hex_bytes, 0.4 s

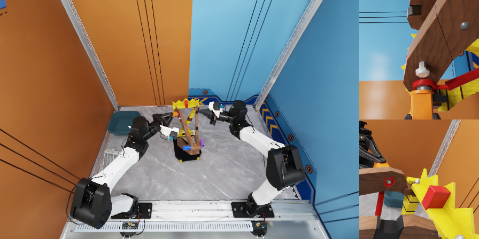R 101 566 532, -96 0 29, 28 -34 90, 0. L -51 562 499, 71 2 71, -2 100 -1, 18. Camera 876, -1 76 64, 100 1 0

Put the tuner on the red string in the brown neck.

82A79283B89382F807FFF8718248318DF8639DAFFF
